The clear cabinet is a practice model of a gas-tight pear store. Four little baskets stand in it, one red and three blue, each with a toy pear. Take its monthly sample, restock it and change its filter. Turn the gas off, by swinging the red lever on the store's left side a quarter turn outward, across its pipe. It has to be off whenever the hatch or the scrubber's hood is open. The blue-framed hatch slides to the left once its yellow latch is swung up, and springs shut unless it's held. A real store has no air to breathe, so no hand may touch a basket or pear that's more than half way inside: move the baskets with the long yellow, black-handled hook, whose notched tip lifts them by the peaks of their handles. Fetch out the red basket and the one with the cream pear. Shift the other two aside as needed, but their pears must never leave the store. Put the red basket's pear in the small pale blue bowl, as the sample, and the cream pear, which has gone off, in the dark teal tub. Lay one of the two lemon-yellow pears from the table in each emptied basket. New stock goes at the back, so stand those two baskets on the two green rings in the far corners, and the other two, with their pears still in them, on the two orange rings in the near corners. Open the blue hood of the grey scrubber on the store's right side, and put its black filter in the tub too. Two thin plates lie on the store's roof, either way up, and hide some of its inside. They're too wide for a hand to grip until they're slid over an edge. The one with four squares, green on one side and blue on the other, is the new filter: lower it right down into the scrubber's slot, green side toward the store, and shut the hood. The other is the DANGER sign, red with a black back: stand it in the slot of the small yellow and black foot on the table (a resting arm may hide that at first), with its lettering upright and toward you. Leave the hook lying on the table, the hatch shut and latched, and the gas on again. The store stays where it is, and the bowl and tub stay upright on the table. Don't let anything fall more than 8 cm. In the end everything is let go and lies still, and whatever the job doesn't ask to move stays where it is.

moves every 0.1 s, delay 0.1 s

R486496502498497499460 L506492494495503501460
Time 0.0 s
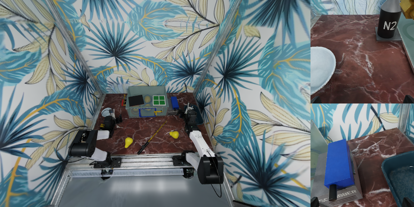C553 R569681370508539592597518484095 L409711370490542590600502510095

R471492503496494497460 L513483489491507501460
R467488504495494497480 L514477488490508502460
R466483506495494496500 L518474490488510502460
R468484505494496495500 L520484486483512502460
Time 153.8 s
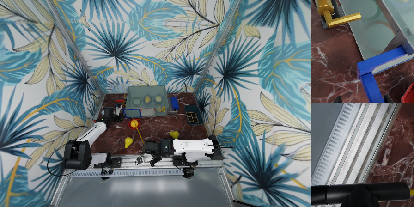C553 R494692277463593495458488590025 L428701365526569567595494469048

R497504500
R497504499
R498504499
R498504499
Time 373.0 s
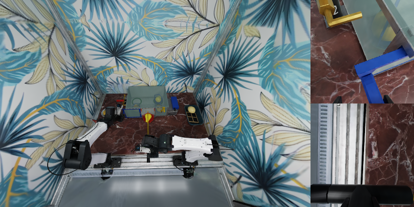C553 R492689285463593500494498600024 L428701365521571567596499471047

hold
hold
hold
hold
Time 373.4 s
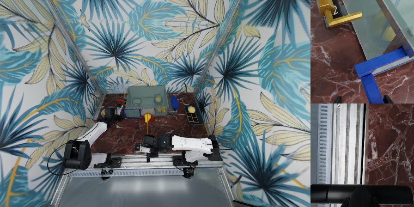C553 R491689285463593500494498600024 L428701365521571567596499471047

hold
hold
hold
hold
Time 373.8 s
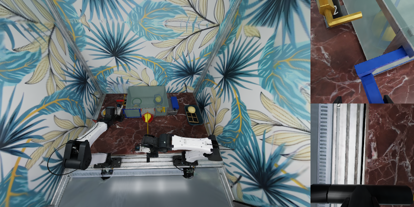C553 R491689285463593500494498600024 L428701365521571567596499471047

hold
hold
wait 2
R500500503
R500500507
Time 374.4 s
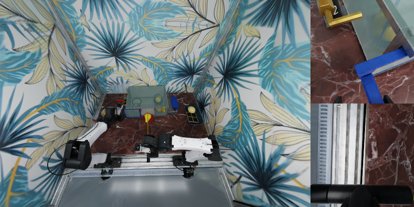C553 R492689285463593500494498600024 L428701365521571567596499471047

R499500512
R499500515
R499499517499498501490
R499498519499497501490
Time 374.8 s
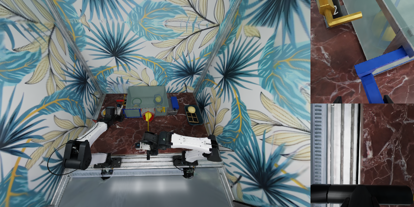C553 R492689289463593500495498600024 L428701365521571567596499471047

R500497521499496500490
R500497521500495499490
R500498523500495499490
R499499525500496500490
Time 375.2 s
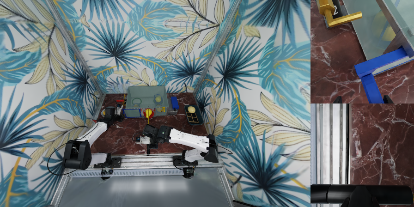C553 R491688298464593500495498600024 L428701365521571567596499471047

R499500528500496500490
R498499530500496501490
R497499524500496501490
R496499518500497501490
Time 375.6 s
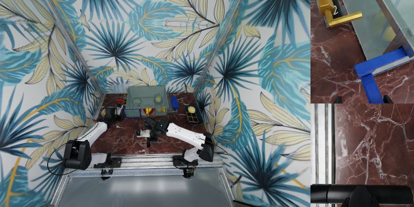C553 R491688309464593501496497600024 L428701365521571567596499471047

R497500513500496501490
R497500514499497501490
R497500524499497502490
R496500533499497502490
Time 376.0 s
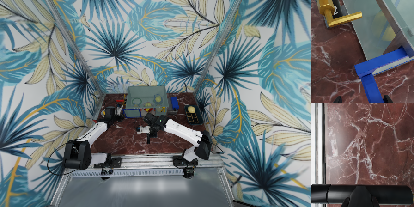C553 R490688316464593501495497600024 L428701365521571567596499471047

R495500538499496502490
R495499539499496502490
R496499523499496502490
R496499522498494502490
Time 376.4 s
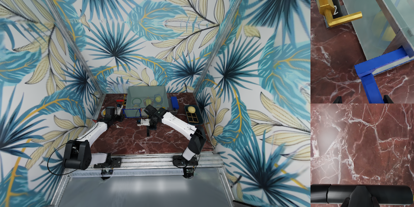C553 R489688330464593502496496600024 L428701365521571567596499471047

R497499524498493501490
R495498528497489502490
R498500527497486502490
R501500516497482502490
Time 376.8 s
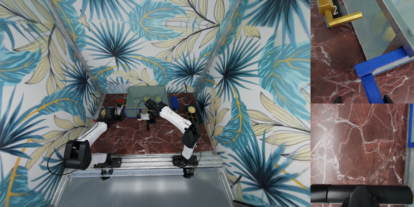C553 R488688342464593500491496600024 L428701365521571567596499471047

R501499507496479502490
R500499500496477502490
R500498498495476502490
R500499497495476502490
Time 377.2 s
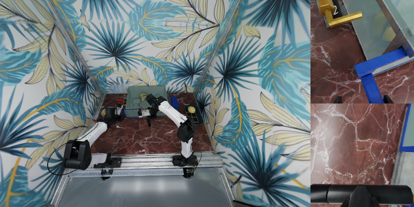C553 R489687349464593495474496597024 L428701365521571567596499471047

R500500498494477502490
R498504498495483503490
R496507496495489504490
R495509494495493504490
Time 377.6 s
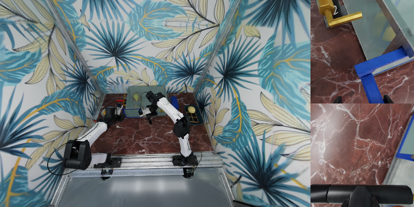C553 R489688353465593489457495590024 L428701365521571567596499471047

R493507495495496504490
R491508496495497504490
R491507497495498504490
R492503496496499505490
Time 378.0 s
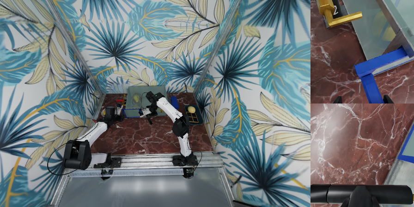C553 R489690354466593486454496589024 L428701365521571567596499471047

R492499496497499505490
R495498495497499504490
R497499494498500502490
R500500494498500501490
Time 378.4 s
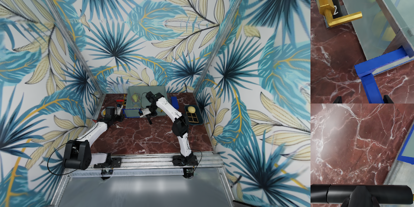C553 R488691354466593486453496588024 L428701365521571567596499471047

R501501494498500499490
R502501494
R501500493
R500500492
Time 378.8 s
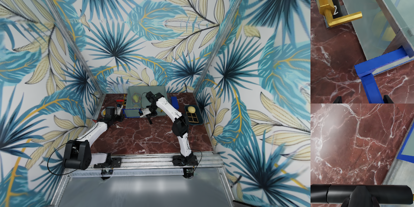C553 R488691355467593487453495588024 L428701365521571567596499471047

R499500492
R499500492
R499500492
R499500492497500501490
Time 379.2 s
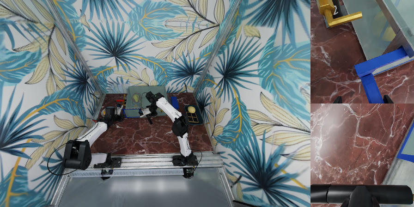C553 R489691355467594488453495588024 L428701365521571567596499471047

R499500492497500501490
R500500492
R500500493497500501490
R500500493497500501490
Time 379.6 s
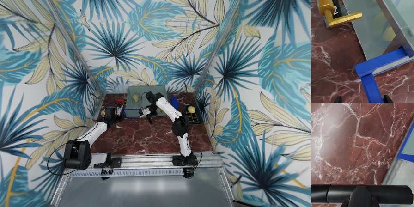C553 R489691355467594488453495588024 L428701365521571567596499471047

R500499492497500501490
R499500492
R499500492
R499499492
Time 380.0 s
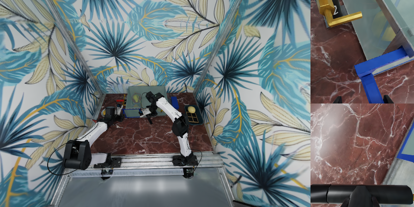C553 R489691355467594488453495588024 L428701365521571567596499471047

R500499493
R500499493
R500499493
R499499492
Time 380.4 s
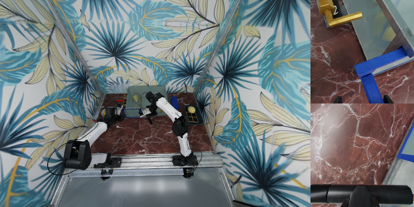C553 R489691355467594488453495588024 L428701365521571567596499471047

R499499492
R500500493
R500500493
R500500493
R499499493
R500499493
R499499493
R498499488492500501490
R496499483487501501490
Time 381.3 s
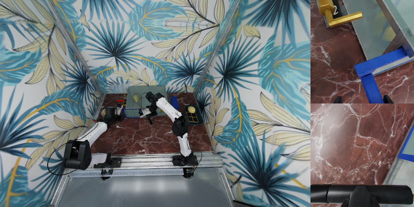C553 R489692355467594487453496588024 L428701365521571567596499471047

R495499484488501501490
R495502487488501500490
R497505491489501499490
R498506496491501499490
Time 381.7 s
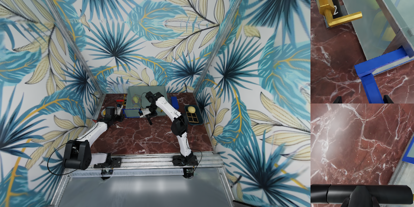C553 R488691353468593482453501588024 L428701365521571567596499471047

R499507497493501499490
R501509496494501498490
R502511496495500497490
R502512498495500497490
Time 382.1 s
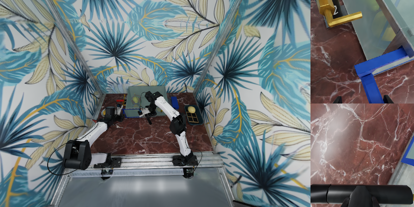C553 R487692354468593481453502588024 L428701365521571567596499471047

R503511499496500497490
R503509498496501497490
R504507496496501497490
R503506496496501498490
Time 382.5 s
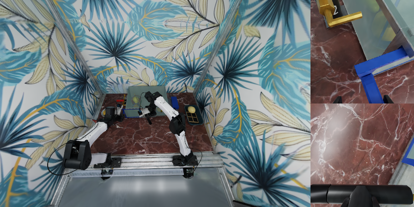C553 R487693355469593480453503588024 L428701365521571567596499471047

R503506496496501498490
R503506496496501498490
R503506496496501498490
R503506496496501498490
R503506496496501498490
R503506496496501498490
R502505496496501498490
R502503495497500499490
R501501496
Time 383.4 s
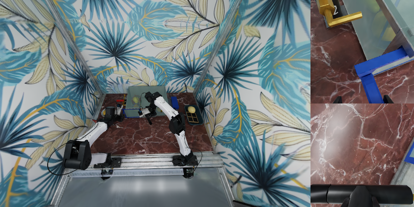C553 R488695355470593479453505588024 L428701365521571567596499471047

R500499497
R500499497
R500498497
R500499497
R500498497
R500499497
R500499497
R500499497
R500499497
R502494483499501502490
R505490469500501504490
R504485469501501505490
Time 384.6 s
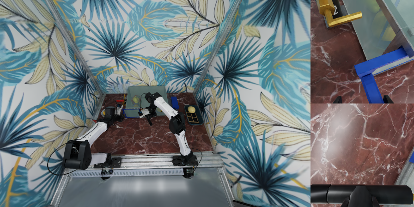C553 R489697353471593477453507588024 L428701365521571567596499471047

R506480464502503505490
R502483465505504506490
R501488471504504505490
R494490471506511506490
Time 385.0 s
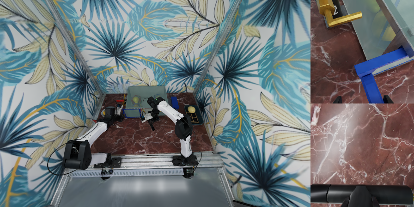C553 R495696341472593476456510589024 L428701365521571567596499471047

R486493472509518507490
R487495477508516506490
R484491478509518506490
R481492481510522507490
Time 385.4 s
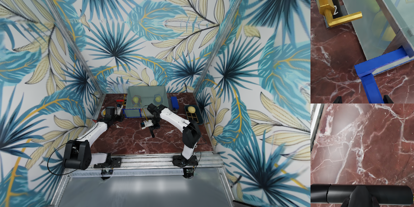C553 R494697328469593480465508593024 L428701365521571567596499471047

R485496482509521506490
R486494476508520506490
R485493477508520507490
R486494476508520507490
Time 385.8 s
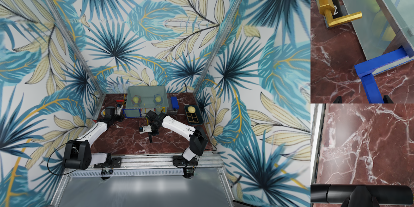C553 R493699318466593489481504598024 L428701365521571567596499471047

R489493472507516507490
R492492473507513507490
R494492471507510507490
R494491480506508507490
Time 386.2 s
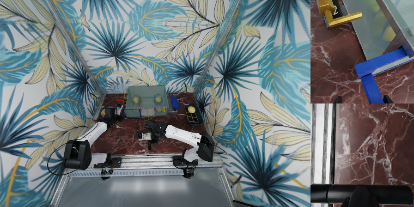C553 R493701304465594495491502600024 L428701365521571567596499471047

R495491479505505507490
R497492477505503508490
R499493468505501507490
R498492475504501507490
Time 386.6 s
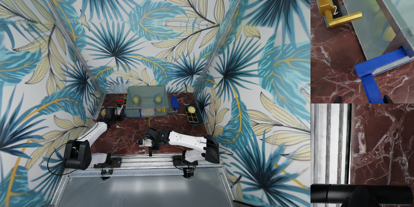C553 R495701294465594496492501600024 L428701365521571567596499471047

R502494478503496507490
R508499477502490507490
R508500480502489506490
R509500485501483507490
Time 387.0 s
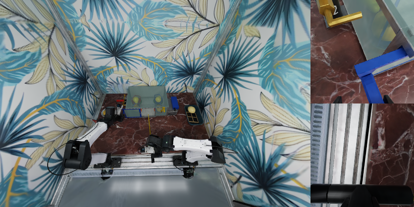C553 R500703284465593494485501599024 L428701365521571567596499471047

R510502491501478506490
R516508502501473505490
R520512512501471504490
R518513522501468504490
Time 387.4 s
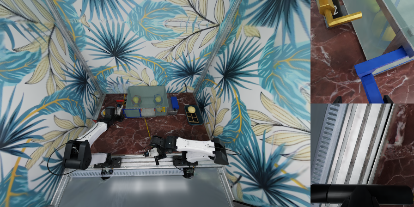C553 R506706283467593486468503595024 L428701365521571567596499471047

R515514524501465505490
R508516526501465506490
R503514526502467508490
R497507519503474510490
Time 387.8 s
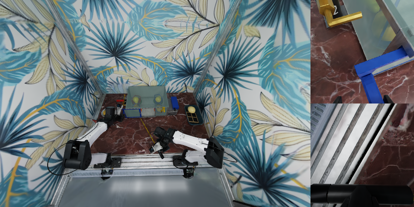C553 R512713293473593476447507584024 L428701365521571567596499471047

R493506513504480510490
R491507509504486509490
R491511509504491507490
R493513508503494505490
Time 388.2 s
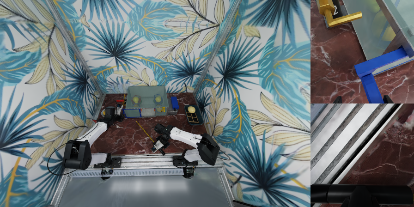C553 R513716297474593472433504574024 L428701365521571567596499471047

R495512506502495504490
R496509505502496504490
R496508504502498503490
R497508503502499502490
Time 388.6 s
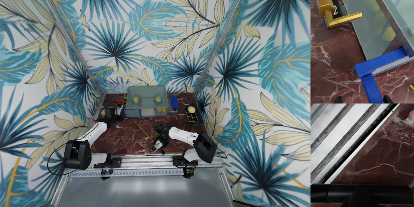C553 R512720299474593473431502572024 L428701365521571567596499471047

R497509503
R498510504502500500490
R498508504
R499505503
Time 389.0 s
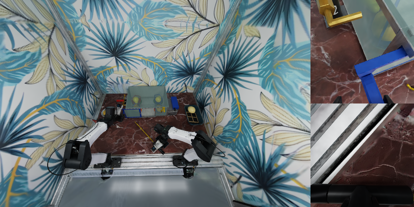C553 R512723299474593473431502572024 L428701365521571567596499471047

R500503502
R500503502
R501502502
R500502502
R501502502
R501502502
R501502502
R501502502
R500502502
R500502501
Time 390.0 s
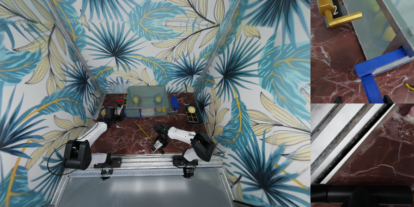C553 R512723300474593473431501572024 L428701365521571567596499471047

hold
hold
hold
hold
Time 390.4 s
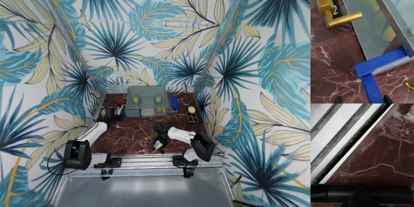C553 R512724300474593474431501572024 L428701365521571567596499471047

R499494505502499501490 L513501497
R498487509502498501490 L526502494
R498487512 L538502494
R497489515 L544502496
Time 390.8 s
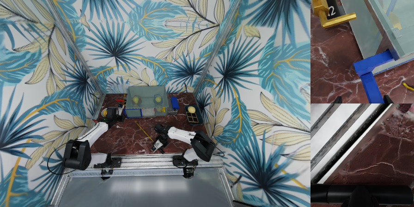C553 R512723301474593475431500572024 L432701365520571567596501471047

R498493511 L532501498
R500503505499499499490 L533500502500498497500
R501508502 L539496505502498497500
R500507502499500500490 L531495506502498497500
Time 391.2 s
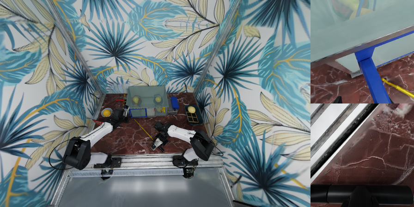C553 R512722304474593475431500572024 L443703363519572566595502470047

R500504502 L536494506502498497500
R499502501 L541491506502499496500
L533491507502498497500
L532493505502499496500
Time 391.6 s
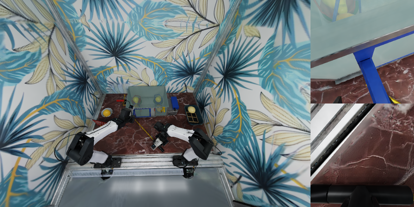C553 R512724304474593475431500573024 L453703364518572567596503471047

L531495503501499496500
L533495504501500496500
L533495504501500497500
L530489496501500497500
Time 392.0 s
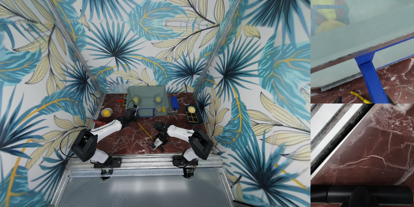C553 R512724304474593475431500572024 L461703365518572567596502472047

L528484489500500497500
L517475479500500497500
L507468472499500497500
L501468474499500497500
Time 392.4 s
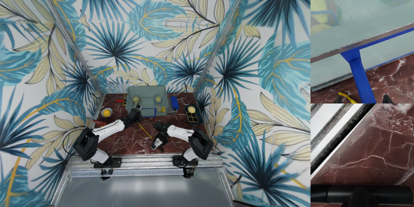C553 R512724304474593475431500572024 L467700363517571568596503472047

L490468483499501496500
L481472492498502497500
L475474496497504498500
L473472499497505498500
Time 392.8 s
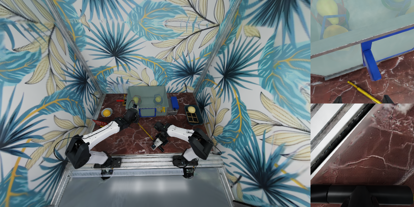C553 R512724304474593475431500572024 L460691359515571569597503476047

L476471500498508497500
L477472500497509497500
L489480497497510497500
L491480497498511497500
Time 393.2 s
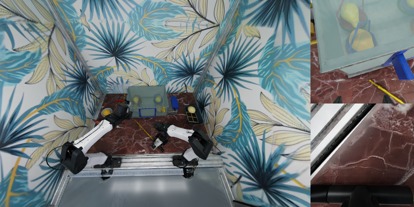C553 R512724304473593475431500572024 L446684362512571569598503479047

L489479498498511497500
L483474500498510496500
L490475500499509496500
L496478497500511496500
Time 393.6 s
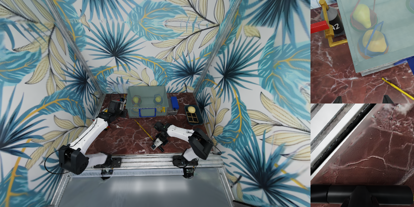C553 R511724304473593475431500572024 L437679364512573567598504478047

L500482495499511496500
L498482497499510496500
L501481498500509495500
L504484498500509495500
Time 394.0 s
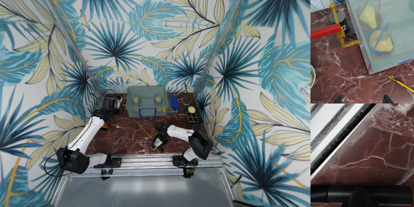C553 R511724304473593475431500572024 L431675364513574566597504476047

L507488497500508495500
L508489498500508496500
L508489499500508496500
L507488500500507495500
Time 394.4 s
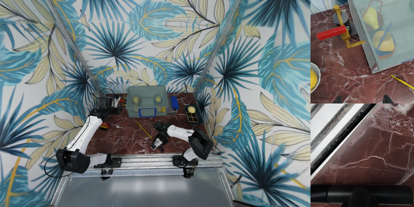C553 R511724304473593475431500572024 L428673364514574566597504475047

L506489500500507495500
L510493499500507495500
L513495499500507495500
L515495499500507495500
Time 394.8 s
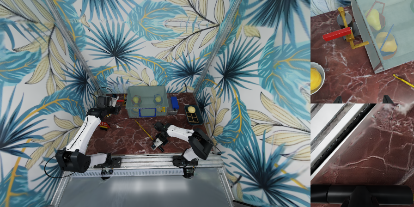C553 R511724304473593475431500572024 L426671364514574566597504475047

L514495499500507495500
L514495499500507495500
L514495499500507495500
L514494500500506495500
